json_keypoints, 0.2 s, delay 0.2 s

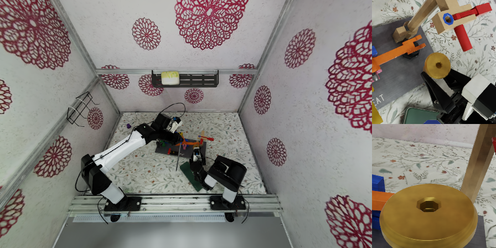R 293 -138 87, 98 0 -19, 2 -99 11, 28. L 291 -33 246, 21 -66 -72, -60 -67 44, 15. Camera -118 -61 887, 64 -1 -77, -1 -100 0
{"right": {"points": [175.5, -137.6, 110.3, 292.8, -113.9, 84.6, 293.8, -161.3, 90.0]}, "left": {"points": [265.6, 46.3, 332.1, 280.8, -44.5, 253.1, 301.5, -21.1, 237.9]}}

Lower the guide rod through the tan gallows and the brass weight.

{"right": {"points": [185.9, -133.9, 128.4, 305.7, -130.3, 117.0, 304.7, -150.2, 117.3]}, "left": {"points": [270.5, 41.4, 333.5, 290.7, -46.9, 254.2, 302.7, -33.8, 245.1]}}
